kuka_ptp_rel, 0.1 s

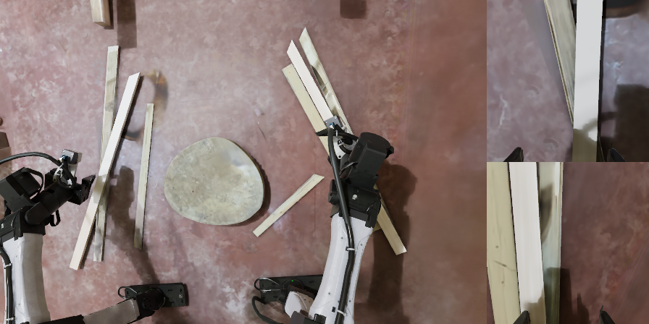R joints -25 105 80 -37 2 -48, 406 -416 114, 42 -23 -88, 30 -88 37, 44. L joints 19 107 85 -47 8 46, 416 339 114, 37 -1 -93, -44 -88 -17, 55. Camera 422 -251 903, -3 15 -99, -13 -98 -14

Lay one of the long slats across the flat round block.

R: PTP_REL {A1 0.05, A2 2.25, A3 -0.08, A4 0.29, A5 0.07, A6 0.34}
R: GRIP(44.2)
L: GRIP(55.8)
